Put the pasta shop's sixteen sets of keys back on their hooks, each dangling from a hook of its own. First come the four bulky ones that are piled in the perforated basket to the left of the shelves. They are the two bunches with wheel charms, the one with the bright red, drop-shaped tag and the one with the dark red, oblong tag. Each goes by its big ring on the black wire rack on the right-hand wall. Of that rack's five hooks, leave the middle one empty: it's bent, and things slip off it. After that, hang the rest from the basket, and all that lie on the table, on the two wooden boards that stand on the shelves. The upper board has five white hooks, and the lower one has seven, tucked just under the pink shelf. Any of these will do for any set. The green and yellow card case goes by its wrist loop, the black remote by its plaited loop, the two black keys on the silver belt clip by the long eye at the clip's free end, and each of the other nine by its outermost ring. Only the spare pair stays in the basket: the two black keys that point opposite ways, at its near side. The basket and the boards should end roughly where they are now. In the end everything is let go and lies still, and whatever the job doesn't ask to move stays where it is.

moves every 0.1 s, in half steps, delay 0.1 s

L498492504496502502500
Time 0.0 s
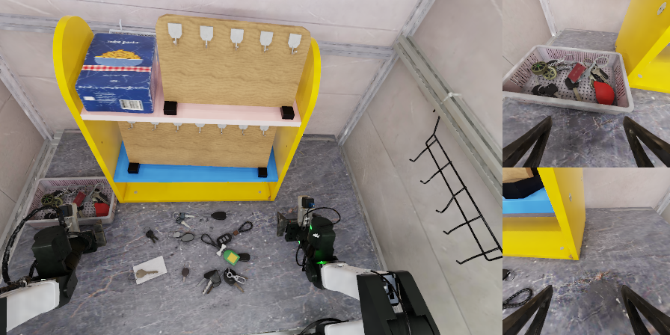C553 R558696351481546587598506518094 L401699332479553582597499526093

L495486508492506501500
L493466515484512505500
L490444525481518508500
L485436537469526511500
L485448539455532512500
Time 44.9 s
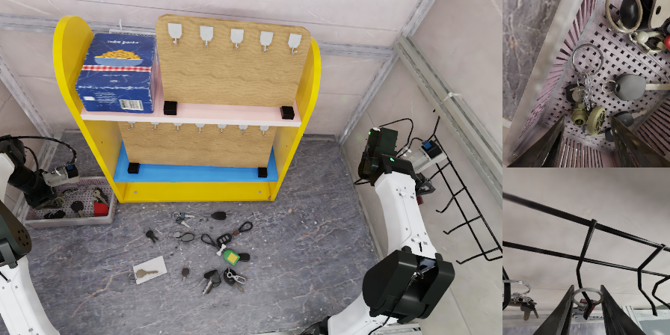C553 R635633346598522497503472404035 L370709354515598509561498421060

R503506514514494505490 L508514505
R501498514514494505490 L506506505
R499494514516494505490 L504500504
R499492512516494505490 L502498504
R499492512516494505490
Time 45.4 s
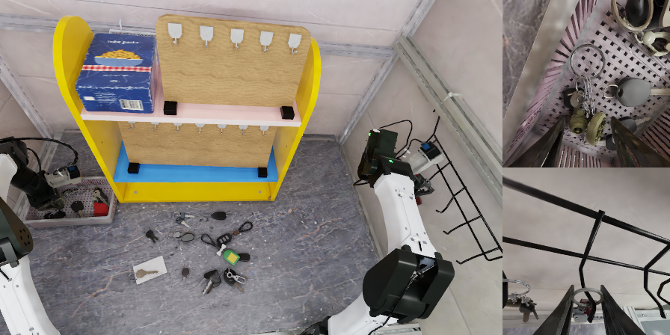C553 R635635346598522497504472404035 L371711355516598509562497421060

R499494510514496505490
R499496508508496505490
R501500506
R502498504
R502496502
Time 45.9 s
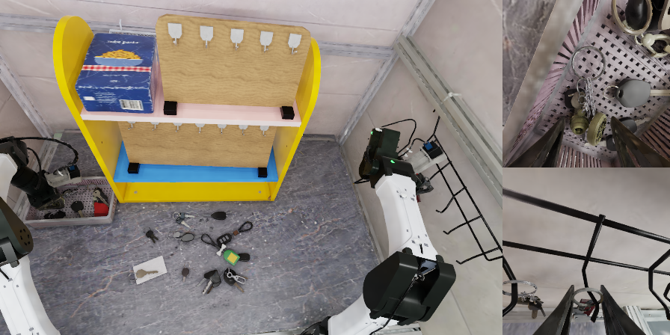C553 R635635348597525501507477403035 L371711355516598509562497421060

R500494500
R500494500
R500494500
R500496500
hold
hold
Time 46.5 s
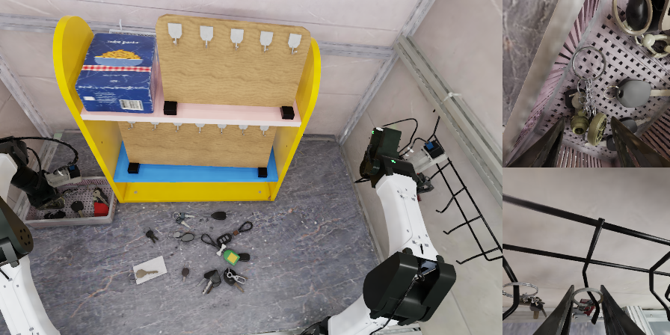C553 R635634348597525501507477403035 L371711355516598509562497421060

hold
L500500500502500500493
L500500500502500500493
L500500498500500500486
L502500496500500500486
L503500494498500500486
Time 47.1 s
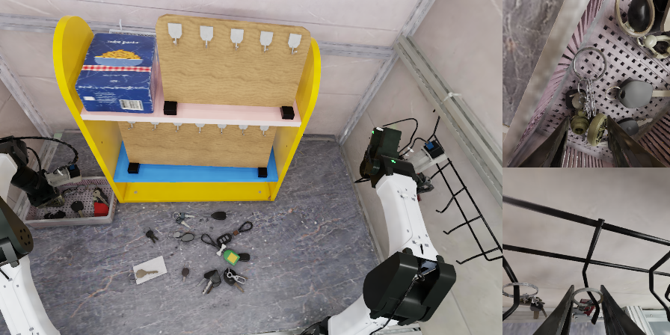C553 R635634348597525501507477403035 L371711356516598510562498421046

L503500494498500500486
L503502494498500500493
L503502494498500500493
L503500494498500500493
L500500496
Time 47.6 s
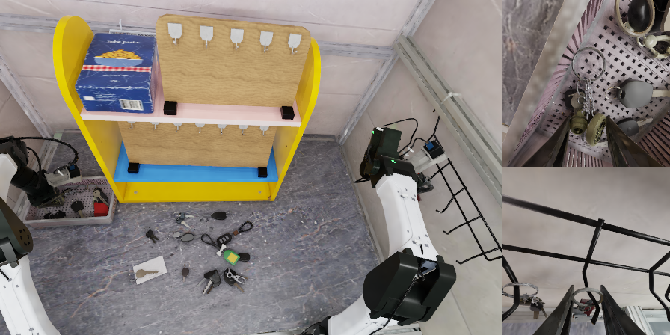C553 R635634348597525501507477403035 L371711356515598510562499421046

hold
hold
hold
R500500498500500500515
R500500500500500500515
R500500500500500498511
